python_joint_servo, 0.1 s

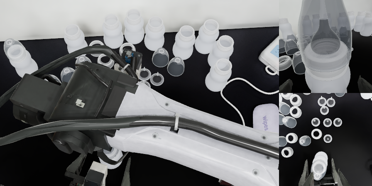R joints 71 96 94 -87 23 87, 160 32 207, 37 -10 -93, -28 -96 0, 32. L joints -106 105 14 -13 -85 -100, 127 66 45, 96 -26 -8, -26 -96 -6, 91. Camera -23 -10 745, 40 1 -92, 4 -100 0
right.servo_j([1.231, 1.670, 1.636, -1.517, 0.397, 1.518])
right.gripper.move(0.032)
left.servo_j([-1.851, 1.831, 0.239, -0.219, -1.480, -1.741])
left.gripper.move(0.091)

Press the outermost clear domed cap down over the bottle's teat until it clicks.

right.servo_j([1.160, 1.603, 1.603, -1.527, 0.398, 1.413])
right.gripper.move(0.031)
left.servo_j([-1.804, 1.565, 0.308, -0.470, -1.367, -1.698])
left.gripper.move(0.092)
